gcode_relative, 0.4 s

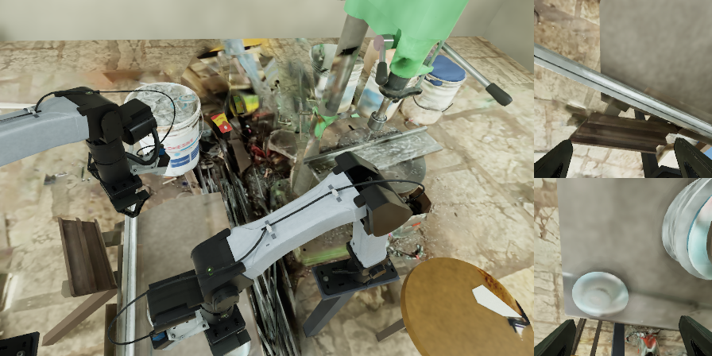R -47 -43 74, -1 -1 -100, 97 22 -1, 91. L 244 110 132, -1 1 -100, -91 -42 1, 92. Camera -229 -3 739, 59 -27 -76, -28 -95 13

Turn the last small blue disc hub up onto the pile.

T1 G91 G1 X-14.7 Y-20.3 Z-33.2 A0.0 B0.3 C7.0 S92.2
T2 G91 G1 X0.0 Y0.0 Z0.0 A0.0 B0.0 C0.0 S91.8
